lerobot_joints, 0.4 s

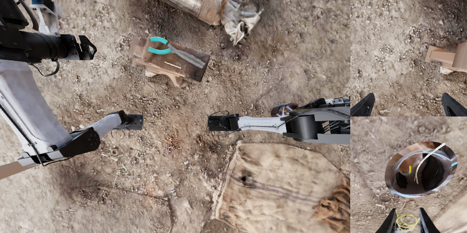R joints -78 105 92 -77 1 -14, 67 -634 136, -2 0 -100, -90 -44 2, 33. L joints 14 75 93 -81 6 12, 272 350 304, 45 1 -89, 2 -100 0, 94. Camera 47 7 718, -3 0 -100, 2 -100 0
{"right_j1.pos": -78.3, "right_j2.pos": 105.2, "right_j3.pos": 92.0, "right_j4.pos": -77.1, "right_j5.pos": 1.0, "right_j6.pos": -14.5, "right_grip.pos": 35, "left_j1.pos": 14.1, "left_j2.pos": 74.9, "left_j3.pos": 92.9, "left_j4.pos": -81.4, "left_j5.pos": 6.2, "left_j6.pos": 11.6, "left_grip.pos": 100}

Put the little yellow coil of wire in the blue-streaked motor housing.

{"right_j1.pos": -79.9, "right_j2.pos": 111.7, "right_j3.pos": 89.0, "right_j4.pos": -68.0, "right_j5.pos": 0.4, "right_j6.pos": -14.1, "right_grip.pos": 0, "left_j1.pos": 14.1, "left_j2.pos": 74.9, "left_j3.pos": 92.9, "left_j4.pos": -81.4, "left_j5.pos": 6.2, "left_j6.pos": 11.6, "left_grip.pos": 100}
